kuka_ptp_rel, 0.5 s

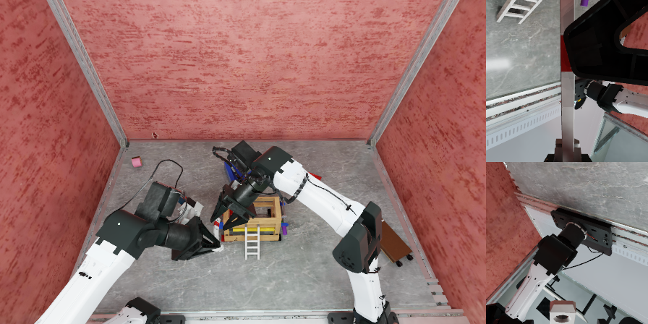R joints 46 119 121 -75 -49 59, 217 102 243, -42 65 -64, -25 -75 -61, 39. L joints -26 57 63 -66 40 -48, 148 114 254, 5 -74 -67, 18 -65 74, 15. Camera -101 51 885, 63 -2 -77, -1 -100 1

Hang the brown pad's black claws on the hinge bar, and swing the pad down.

R: PTP_REL {A1 -6.70, A2 2.16, A3 9.72, A4 -12.45, A5 1.18, A6 -10.15}
R: GRIP(40.3)
L: PTP_REL {A1 -0.03, A2 0.01, A3 0.06, A4 -0.11, A5 -0.16, A6 0.09}
L: GRIP(0.0)
